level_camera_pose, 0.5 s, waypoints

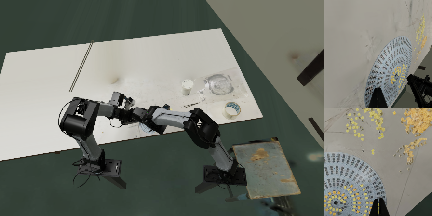R 4 981 422, 20 93 30, 84 -1 -54, 3. L -108 987 459, 71 70 7, 70 -72 1, 0. Camera 1000, 1 88 48, 100 -2 0
R501745356520593530584499446003 L473747365571570507570428501000

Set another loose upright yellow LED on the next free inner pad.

R501746355520593530584499446025 L473747365572570507570428501000
